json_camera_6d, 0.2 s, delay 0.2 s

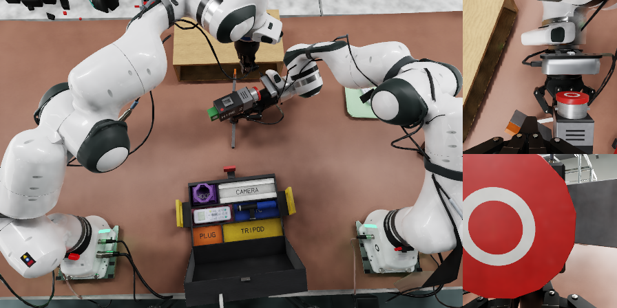R 10 -150 1045, -88 46 -9, -47 -84 29, 27. L 46 -284 925, 0 32 95, 44 85 -29, 0. Camera 1048, 0 -33 -94
{"right": {"position": [0.010, -0.150, 1.045], "rotation": [-0.059, -0.302, -0.951, -0.465, -0.835, 0.294], "gripper": 0.027}, "left": {"position": [0.046, -0.284, 0.925], "rotation": [0.897, -0.421, 0.139, 0.443, 0.848, -0.292], "gripper": 0.000}}

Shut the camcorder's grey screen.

{"right": {"position": [0.010, -0.150, 1.045], "rotation": [-0.059, -0.302, -0.951, -0.464, -0.835, 0.294], "gripper": 0.000}, "left": {"position": [0.038, -0.266, 0.972], "rotation": [0.896, -0.420, 0.144, 0.444, 0.847, -0.291], "gripper": 0.000}}
